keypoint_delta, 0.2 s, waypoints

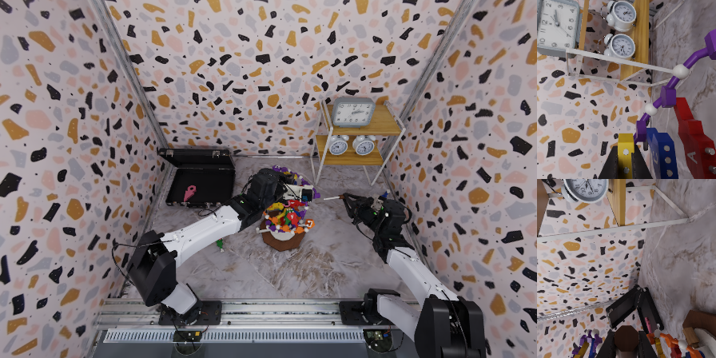R 304 676 473, -43 24 87, 4 97 -25, 15. L 92 587 491, 59 28 76, 6 92 -39, 11. Camera 879, 2 77 64, 100 -2 0

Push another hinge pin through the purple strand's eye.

R500500500501515496499486504 L502514498498490504499510496
